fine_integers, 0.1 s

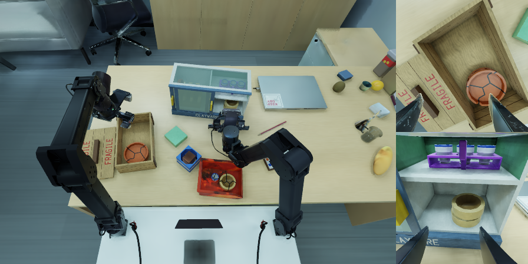R 450 -122 96, 99 -6 -15, -6 -100 0, 63. L 358 323 161, 16 -6 -99, -34 -94 0, 79. Camera -113 30 866, 52 -2 -85, 0 -100 2
45032,-12164,9598,23550,-676,20175,6287,35800,32349,16114,30529,-5373,2556,7947

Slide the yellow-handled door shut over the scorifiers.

43267,-7574,10935,24022,-1221,19165,4400,35774,32335,16110,30529,-5373,2558,8004
